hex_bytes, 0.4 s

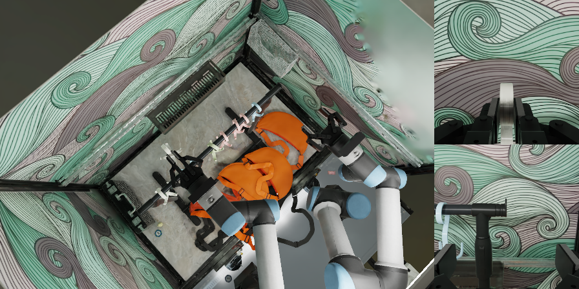R 333 968 255, -70 0 72, 72 0 70, 85. L -142 902 111, -68 0 73, 73 1 68, 12. Camera 1645, 0 99 17, 100 0 0

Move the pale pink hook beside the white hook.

800800800800800800002767717688800800800FE9
